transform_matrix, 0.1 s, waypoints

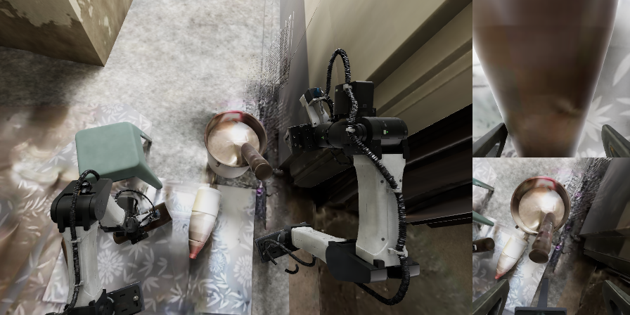R 272 -347 644, 46 -1 -89, 0 -100 1, 94. L 245 226 78, 2 -11 -99, -98 -18 0, 93. Camera 82 -6 1149, 31 -25 -91, -31 -94 15
right matrix: 0.886 -0.004 0.464 0.272 -0.001 -1.000 -0.007 -0.347 0.464 0.006 -0.886 0.644; gripper: 0.094
left matrix: 0.177 -0.984 0.019 0.245 -0.978 -0.178 -0.109 0.226 0.110 0.001 -0.994 0.078; gripper: 0.093

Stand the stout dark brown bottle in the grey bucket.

right matrix: 0.885 -0.004 0.465 0.271 -0.001 -1.000 -0.007 -0.347 0.465 0.006 -0.885 0.645
left matrix: 0.179 -0.984 0.021 0.242 -0.976 -0.181 -0.121 0.218 0.123 0.001 -0.992 0.051; gripper: 0.053
